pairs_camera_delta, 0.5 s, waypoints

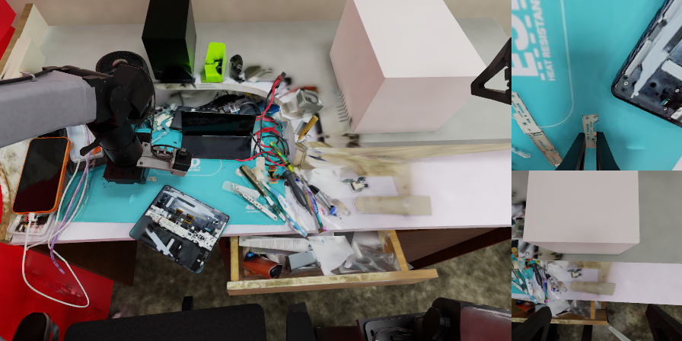R 322 -108 352, -9 -4 100, 99 -6 8, 92. L -239 14 600, -6 49 87, -1 87 -49, 12. Camera 556, 5 -48 -87

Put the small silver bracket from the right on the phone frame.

R: position x=+0 y=+0 z=+0 | L: position x=+10 y=-3 z=-29 rotation rx=-0.1 ry=+0.0 rz=+0.0 grip=-12
